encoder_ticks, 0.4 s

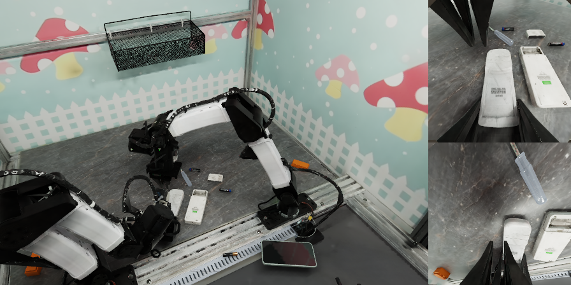R joints 55 119 95 -61 0 91, 235 39 62, 5 7 -100, -58 -81 -8, 15. L joints -80 76 7 26 -34 -28, 137 71 14, 66 -49 -57, -60 -80 1, 52. Camera -416 156 759, 71 -33 -63, -43 -90 -1
2677,3400,3134,1352,2047,3083,15,1134,2911,2127,2342,1661,1727,52

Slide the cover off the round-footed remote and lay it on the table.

2681,3423,3124,1322,2045,3082,14,1133,2915,2123,2338,1636,1718,12
